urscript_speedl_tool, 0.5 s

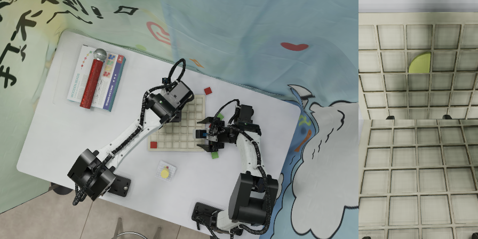R 80 1018 -16, -76 65 2, 2 0 100, 80. L -40 962 60, 4 100 1, 100 -4 0, 39. Camera 1034, 0 100 4, 100 0 0

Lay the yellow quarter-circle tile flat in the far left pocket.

speedl(in_tool([0.000, 0.000, 0.000, 0.00, 0.00, 0.00]), a=5) # right
rq_move(41) # right
speedl(in_tool([0.006, 0.003, 0.028, 0.00, 0.00, 0.00]), a=5) # left
rq_move(148) # left
